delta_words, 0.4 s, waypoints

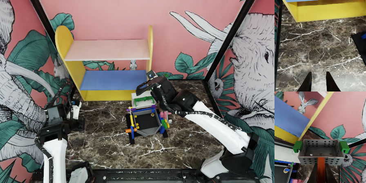R 120 509 461, 6 44 90, 81 -55 21, 11. L -301 655 348, 6 77 64, 100 0 -10, 24. Camera 878, 0 77 64, 100 0 0

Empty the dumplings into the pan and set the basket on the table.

R left 3 up 1 away 11 tipaway 1 tipleft 5 close 11 L right 0 tipaway 0 open 1
